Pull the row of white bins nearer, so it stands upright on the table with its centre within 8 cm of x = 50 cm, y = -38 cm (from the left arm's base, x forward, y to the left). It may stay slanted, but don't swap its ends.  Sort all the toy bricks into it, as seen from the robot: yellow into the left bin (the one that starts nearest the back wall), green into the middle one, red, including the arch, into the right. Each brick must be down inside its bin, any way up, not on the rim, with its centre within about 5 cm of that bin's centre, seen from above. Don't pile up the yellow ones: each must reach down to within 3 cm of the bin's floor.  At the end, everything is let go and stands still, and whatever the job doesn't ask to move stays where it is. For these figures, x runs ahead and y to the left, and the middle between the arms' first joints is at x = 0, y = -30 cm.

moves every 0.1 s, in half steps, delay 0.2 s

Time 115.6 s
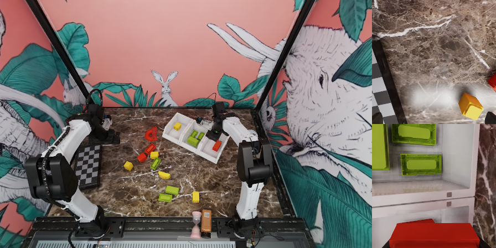C551 R538697391489592538548471583062 L405686368499597523600501502091

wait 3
R502522499494502500490
R505544496489502500490
R505572492482500498490
R507588484478500498490
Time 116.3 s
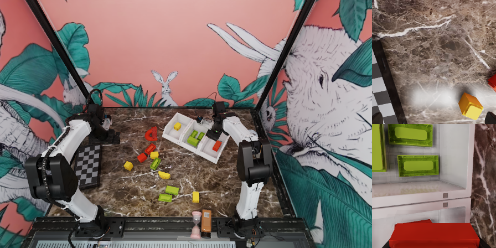C551 R538697392490592538548471583062 L405686368499597523600501502091

R502568484482498498490
R503570480482498498490
R501574476480498499490
R503578473478498498490
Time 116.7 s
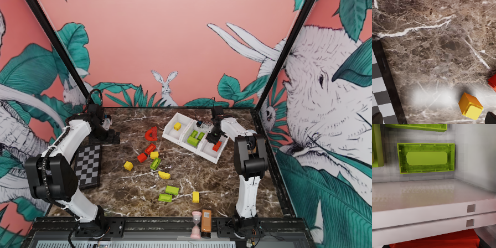C551 R540709391491595530549478584062 L405686368499597523600501502091

R502578467478498498490
R500552472485498499517
R500526477489498500517
R499514481494498500515
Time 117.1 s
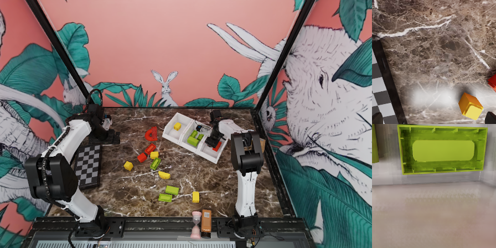C551 R540719390493597522549484586063 L405686368499597523600501502091

R499512481494498500500
R499512481494498500500
R498512479492498501500
R498480488501498502500
